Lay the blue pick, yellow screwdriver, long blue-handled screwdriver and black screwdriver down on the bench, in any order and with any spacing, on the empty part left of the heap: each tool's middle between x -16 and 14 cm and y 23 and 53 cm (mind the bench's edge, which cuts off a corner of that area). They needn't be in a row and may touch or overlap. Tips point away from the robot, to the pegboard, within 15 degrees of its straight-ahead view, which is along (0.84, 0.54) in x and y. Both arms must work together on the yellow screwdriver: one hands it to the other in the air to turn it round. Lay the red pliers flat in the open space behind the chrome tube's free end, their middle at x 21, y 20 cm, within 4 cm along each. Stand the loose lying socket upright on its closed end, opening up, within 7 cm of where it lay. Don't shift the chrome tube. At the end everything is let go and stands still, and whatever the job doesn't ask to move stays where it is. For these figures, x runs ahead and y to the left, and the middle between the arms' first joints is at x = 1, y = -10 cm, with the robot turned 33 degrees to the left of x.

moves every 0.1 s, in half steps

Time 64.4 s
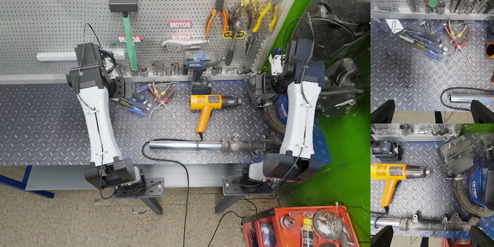C562 R576659372498589546600500504092 L440658365501586550600497503093

L511520515496500500500
L522540529492502501500
L531558544488502503500
L533564550486500503500
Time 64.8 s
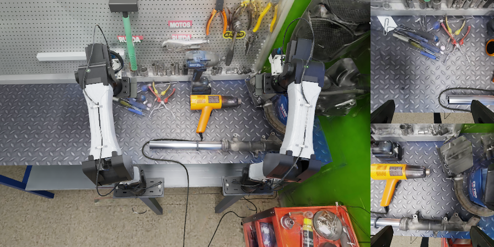C562 R576659372498589546600500504092 L444664370503589546600497500093

L533564550486498505500
L520542535492496505500
L520542535492498505500
L523546541492498505500
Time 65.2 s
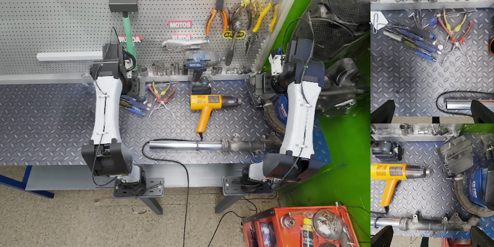C562 R576659372498589546600500504092 L448673376502592540600498499093

L531560550490500505500
L524550536490498503500
L524548536492498503500
L527546542492500505500
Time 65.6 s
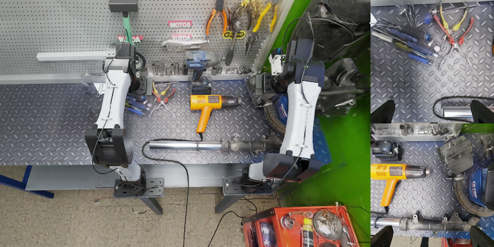C562 R576659372498589546600500504092 L453682382501594534600499498093

L535560550490502505500
L527548538492500503500
L527542540494498502483
L529542544494500504483
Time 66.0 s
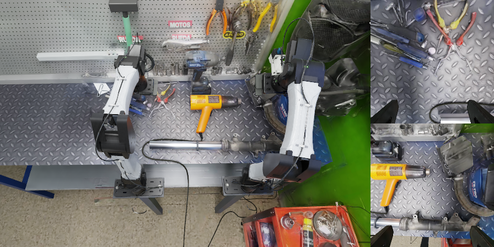C562 R576659372498589546600500504092 L457692387500597526600500497080

L536552556492502505491
L527534550
L528526554500500504500
L532524560502500504500
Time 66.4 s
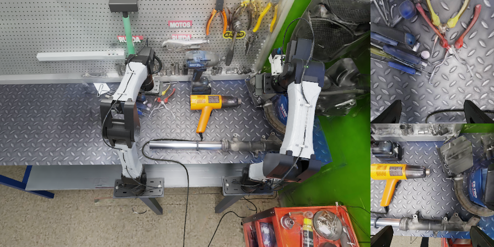C562 R576659372498589546600500504092 L462702393499598518600502495076

L541538567498502504500
L532532552
L530532552498500502500
L530526554500500502500
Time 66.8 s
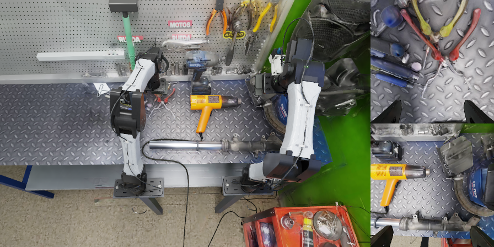C562 R576659372498589546600500504092 L466710400498599513600503494076

L532530554500502502500
L529532540498502502500
L520518531
L516512525500500502500
